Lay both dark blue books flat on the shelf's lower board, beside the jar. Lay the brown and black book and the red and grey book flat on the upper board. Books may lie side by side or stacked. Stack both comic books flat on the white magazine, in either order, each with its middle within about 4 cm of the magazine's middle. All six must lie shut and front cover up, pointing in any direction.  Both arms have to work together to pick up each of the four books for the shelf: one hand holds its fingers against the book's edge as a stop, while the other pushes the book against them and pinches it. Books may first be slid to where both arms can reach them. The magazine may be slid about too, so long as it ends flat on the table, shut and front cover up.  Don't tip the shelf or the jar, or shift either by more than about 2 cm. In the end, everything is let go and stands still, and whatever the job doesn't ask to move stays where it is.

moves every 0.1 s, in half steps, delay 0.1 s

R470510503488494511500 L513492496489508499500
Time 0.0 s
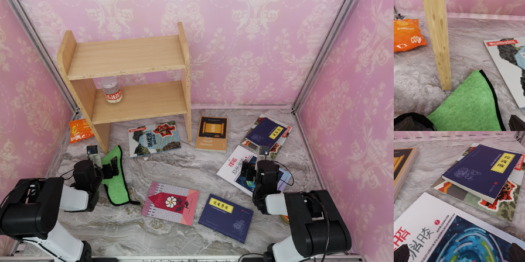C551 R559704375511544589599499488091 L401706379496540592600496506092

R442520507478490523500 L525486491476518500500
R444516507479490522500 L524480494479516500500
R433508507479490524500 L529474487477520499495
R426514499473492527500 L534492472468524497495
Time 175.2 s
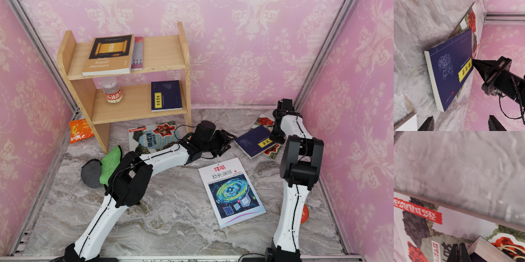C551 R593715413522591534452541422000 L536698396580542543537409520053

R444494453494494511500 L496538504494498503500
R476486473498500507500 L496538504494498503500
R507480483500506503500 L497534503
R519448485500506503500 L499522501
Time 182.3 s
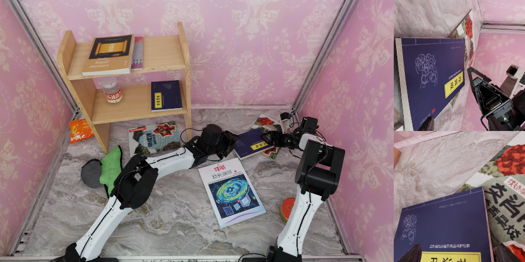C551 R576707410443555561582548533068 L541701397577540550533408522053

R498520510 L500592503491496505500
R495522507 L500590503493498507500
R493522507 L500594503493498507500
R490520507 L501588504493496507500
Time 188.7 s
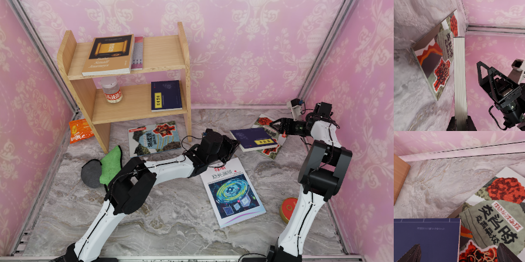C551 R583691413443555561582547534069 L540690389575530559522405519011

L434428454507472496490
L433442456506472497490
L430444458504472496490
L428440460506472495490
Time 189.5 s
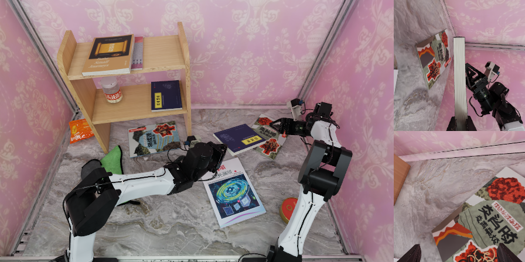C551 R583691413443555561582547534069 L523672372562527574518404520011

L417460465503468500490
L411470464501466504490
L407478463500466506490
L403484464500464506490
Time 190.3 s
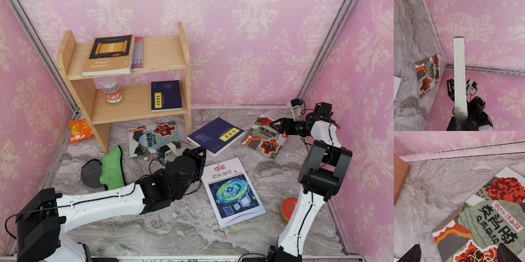C551 R583691413443555561582547534069 L501656358542521588511402519011

R503500503500504497500 L389500479502460509490
R487496509500504492500 L386504484504458507490
R468496515499506487500 L382506488505456506490
R457496515501506486500 L387508491505456506490
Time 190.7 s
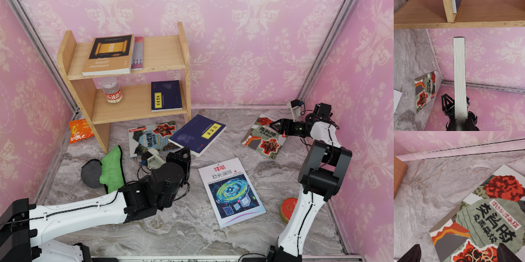C551 R583694413446557562583546531069 L486651354526517595506402516011

R433492518501504483500 L387510494505456506490
R422482522504504480500 L386512496505454506490
R428472525507504481500 L390516497504456507490
R427472523509506481500 L393520497504456507490
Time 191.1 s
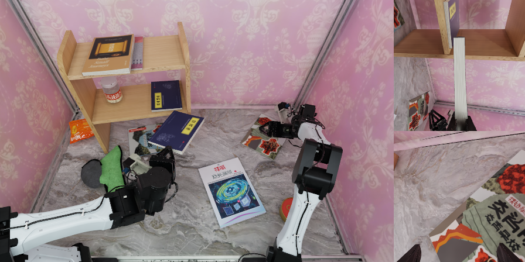C551 R570699415449563558586543529069 L472648353509512599501401512011

R428476519508508482500 L398522495502458509490
R431478513508508482500 L402526496502460509490
R427474515509508483505 L428524522501468510490
R426470513512508484505 L455524546500478508490
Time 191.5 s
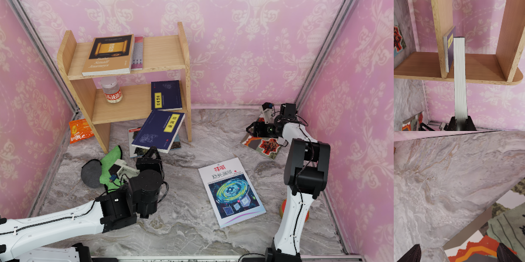C551 R557703415454568556589537528071 L461648352494509599498400509011

R429468511514510485500 L479524560498484507490
R430466509515510487500 L502526574498494510490
R433464507518512487500 L517520582497502508490
R433462507518512487500 L522512590498506507490
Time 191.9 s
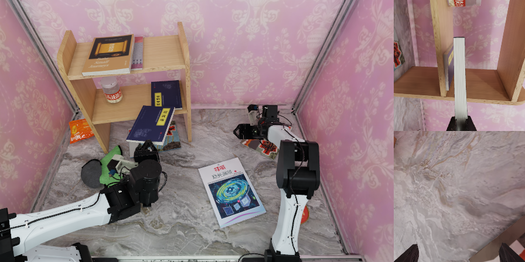C551 R546705414458571556591532528073 L458650361487509599497400509011

R451458509518510490500 L518508570500506506490
R449454509519510491500 L515512570498506507490
R446456503520512493500 L509516576498504507490
R434458495520512493500 L505520592500502508490
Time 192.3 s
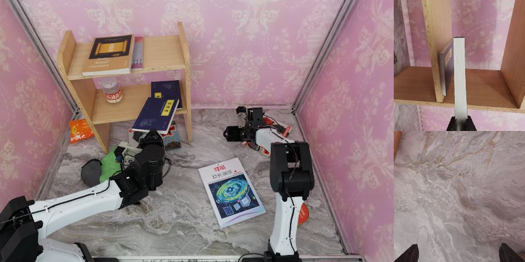C551 R535707412464572559593526526073 L460650375489509599497400509011

R446454500520508495500 L502520568500502508490
R446450500521510497505 L504524567497502508490
R446448497524512497505 L505522571497502508490
R437450490524514497500 L503522589497500506490
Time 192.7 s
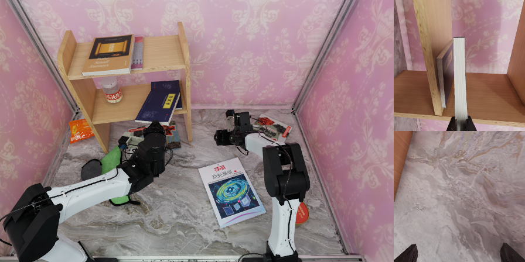C551 R526708409466572560594523526077 L461652384488509599498400509011

R449448497523510498500 L498526566497500508490
R444446494524510500500 L500528565497500506490
R448444490525514501500 L503522572
R443446482525516501500 L504518588
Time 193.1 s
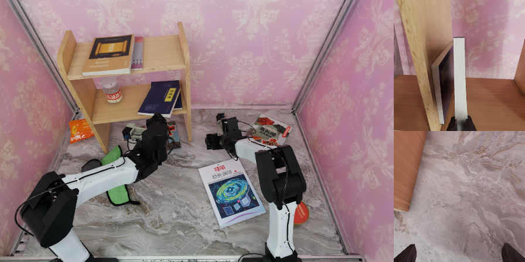C551 R516708405469571564595519525078 L461654395488510599499401510011

R429444472527514503500 L499528576496498504490
R427440469529514506500 L496538555491498505490
R436440471531516507500 L497542541488498505490
R442438469531516510506 L494550527484498506490
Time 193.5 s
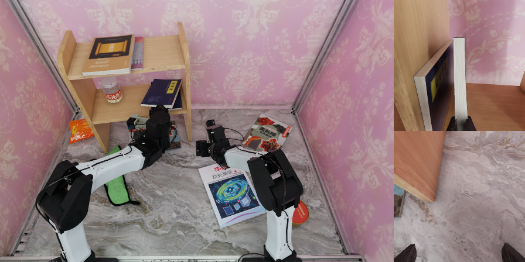C551 R505708397472568568596516524078 L462654406487510599497400509011

R444436465529516511506 L492560518480498505490
R445436460529516511500 L491566511477498504490
R448440461528512513500 L491570508463498504527
R453446459525510513500 L488580505449498506527
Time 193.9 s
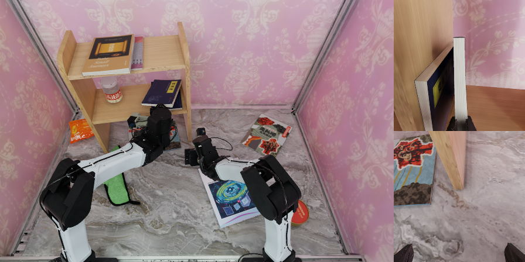C551 R495707388473563573596516523083 L462655408487513598496401513013

R473456479517506509500 L486586505437498505533
R486460499511504506500 L480596499430498506513
R496458514511504506500 L476594497430498506509
R499456514511504506500 L475590493430496506500
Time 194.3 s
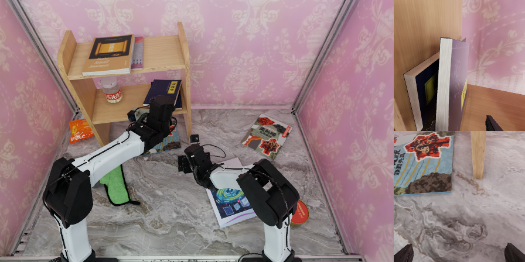C551 R489708382471561574596516524083 L463654411489533594491406532049

R499456514511504506500 L474570475447496507500
R499456514511504506500 L474554456461498508500
R499456514511504506500 L474558456471498510500
R499458514511504506500 L476538462481498509500
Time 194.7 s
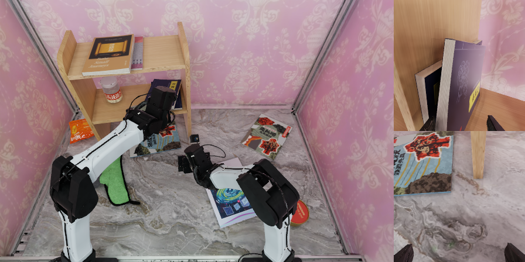C551 R489708382471561574596516524083 L461656409490547588490412546050

R499458514511504506500 L480520469488496508500
R498464513508504506500 L482520474495496510500
R497474511507504505500 L481522476501494510500
R498486507506502503500 L482536471498494510500
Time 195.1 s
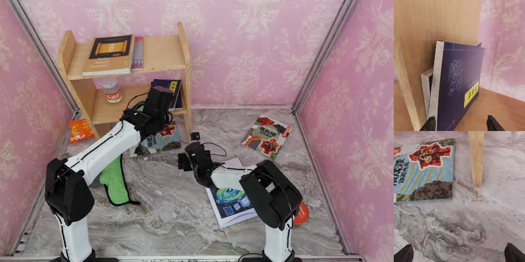C551 R489703384471558576596517523083 L460654407490545589488411544050

L482538471498494510500
L480538469495494510500
R500506497 L479538471494494508500
R502506496 L480536475494494508500
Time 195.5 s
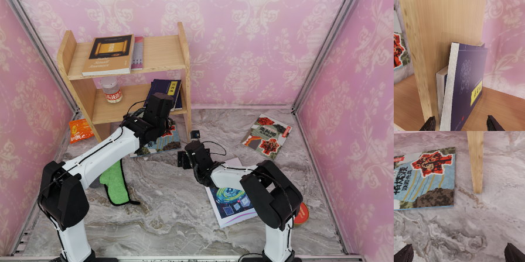C551 R489702384471556578596517523083 L460656404490543590489410542050

R502508496 L480532475494496508500
R502508496 L479528473494496508500
R502508496 L479526471495496510500
R502508496 L482524474495496510500
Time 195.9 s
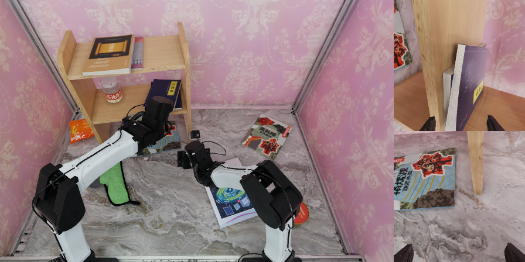C551 R489702385471556578596518523083 L460656402490542590488410541050

R502508496 L481528479494496511500
R500506497 L482530486492496510500
R500504497 L481536488491496511500
L481536488489496512500
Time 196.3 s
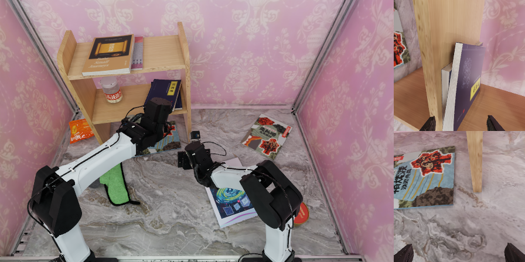C551 R489702384471556577596517523083 L460655401491541591488409540050

L481536488489496512500
L484530488491496511500
L486522491492498510500
L490514492495498507500
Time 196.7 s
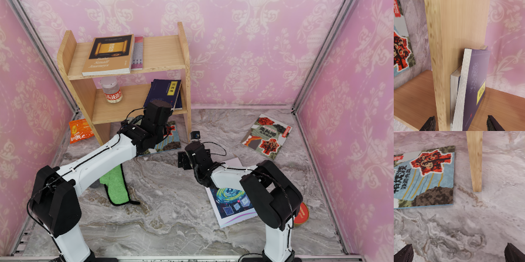C551 R489702384471556577596517523083 L459658400488543590489410542050

L494506497
hold
hold
hold
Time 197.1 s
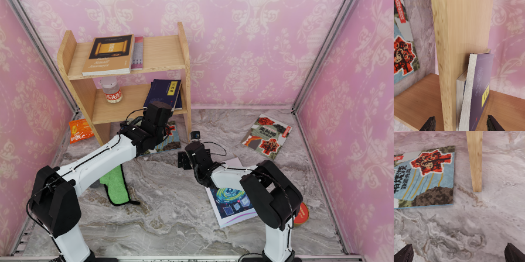C551 R489702384471556577596517523083 L458659399487544589491410543050

hold
R516490488505502488500 L486504488497510508500
R534478478510504475500 L472510474495520518500
R547470468513504467500 L462528464493526525500
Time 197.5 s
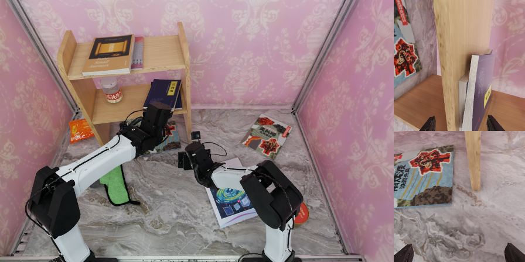C551 R491702383473557578596515522083 L456661397487545588495411545050

R549468464515504463500 L461536465492528526500
R543478467512502465500 L470536476495526524500
R544500463506502462500 L477546480492526524500
R546514461502502460500 L478552479490528525500
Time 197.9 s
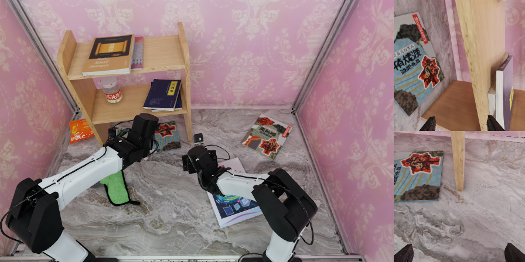C551 R498697378482553583598499521083 L447669389489550586516415551050

R542520462499502463500 L480548483492526524500
R543536458493500466500 L478550482492528524500
R545550454488500465500 L480552483492530524500
R542552457486498470500 L484544488493528519500
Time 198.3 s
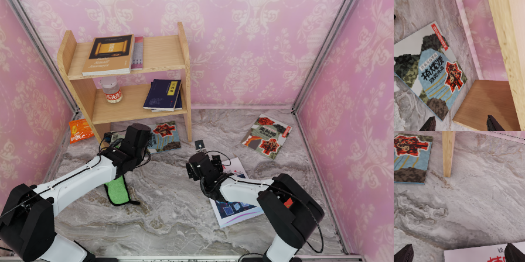C551 R504701372491557582597485521083 L441679383491556583534424555050

R532564463483498472500 L486544491495530521500
R526574472483498475500 L488544492495532521500
R518572478483498478500 L490538492496530520500
R512570486488498484500 L488540495496534522500
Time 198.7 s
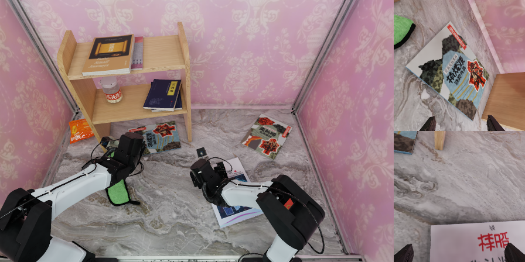C551 R508709368496563577595478523083 L436688379493561579550433555050

R504556496496498493500 L487538498499540525500
R503544500 L486532505501544528500
R501536504500498497500 L489520512506548530500
R503532503 L497514530508552530500
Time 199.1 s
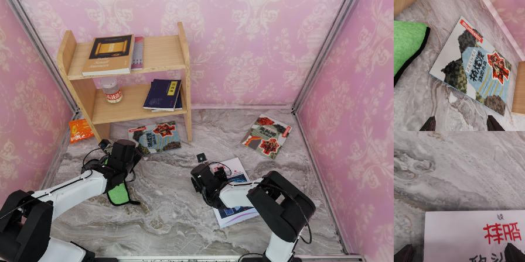C551 R508715367497564577594477523083 L431696377497564577568445548050

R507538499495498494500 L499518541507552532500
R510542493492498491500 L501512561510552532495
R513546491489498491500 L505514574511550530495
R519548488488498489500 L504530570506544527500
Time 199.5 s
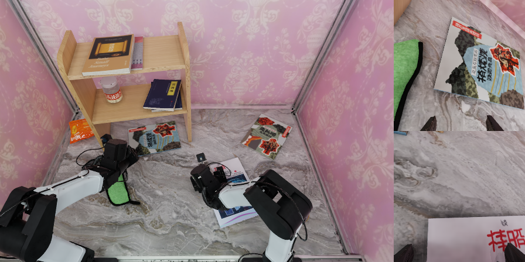C551 R508715368496562579595478523083 L428699381503564577583456534047

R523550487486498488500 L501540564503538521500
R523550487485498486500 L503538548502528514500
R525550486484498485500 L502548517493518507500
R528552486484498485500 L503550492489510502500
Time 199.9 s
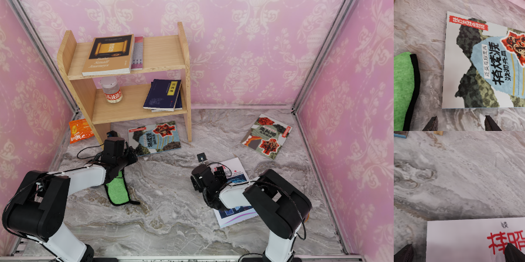C551 R508715369495561579595479522083 L426709386506568573593469521046

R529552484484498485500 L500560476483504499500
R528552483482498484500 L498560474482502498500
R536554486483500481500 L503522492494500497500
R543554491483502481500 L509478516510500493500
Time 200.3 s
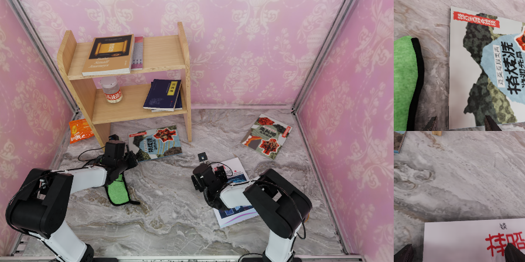C551 R508715369494561579595480523083 L425713383506571570593471522046

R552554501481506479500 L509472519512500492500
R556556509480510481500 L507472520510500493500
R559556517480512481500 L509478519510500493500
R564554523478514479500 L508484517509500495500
